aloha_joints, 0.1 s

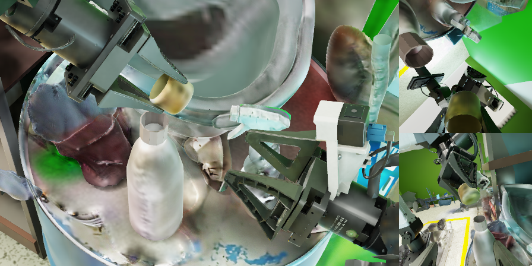R joints -1 76 12 86 -75 34, 228 -71 280, 25 96 10, 95 -22 -22, 67. L joints -15 83 81 -65 50 -63, 263 26 321, 5 -80 -59, 58 -46 67, 37. Camera -116 -36 784, 58 3 -81, 18 -98 10
[-0.267, 1.443, 1.411, -1.126, 0.871, -1.104, 0.41, -0.021, 1.333, 0.209, 1.509, -1.317, 0.600, 0.73]

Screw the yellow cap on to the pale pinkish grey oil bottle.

[-0.235, 1.416, 1.341, -1.068, 1.072, -0.980, 0.00, -0.051, 1.300, 0.265, 1.555, -1.361, 0.843, 0.72]
